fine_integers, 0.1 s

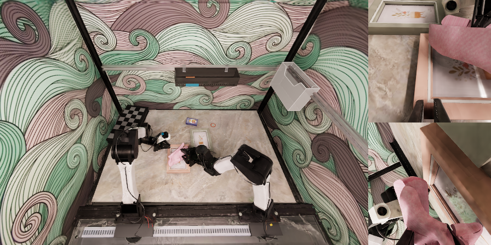R 324 75 64, 54 74 -40, -54 -5 -84, 29. L 392 168 33, 2 -84 -55, -100 -4 2, 13. Camera -129 69 885, 65 -1 -76, -1 -100 0
32406,7496,6380,-17163,9927,-1442,2871,39161,16801,3299,16570,-15862,8808,1317

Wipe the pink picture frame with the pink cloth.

35722,6491,4882,-17625,10374,-2183,2204,38047,17778,662,17334,-16214,7695,1246
